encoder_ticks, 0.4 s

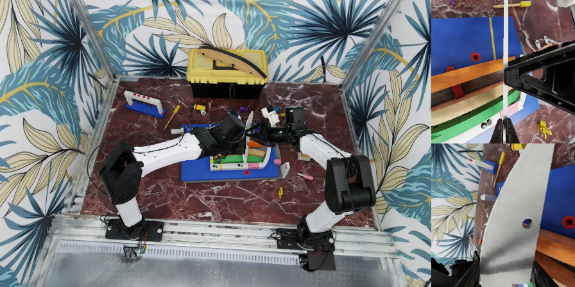R joints 12 92 54 -10 -53 30, 343 -96 143, 23 86 -45, 18 -49 -85, 50. L joints -53 98 76 -26 -4 -45, 291 -63 155, 43 -49 -76, -22 -87 44, 3. Camera -179 10 979, 50 2 -87, 5 -100 1
2179,3092,2662,1937,1449,2390,50,1444,3164,2907,1752,2008,1531,3

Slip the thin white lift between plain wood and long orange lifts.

2179,3094,2666,1930,1447,2390,65,1446,3162,2908,1754,2016,1534,0
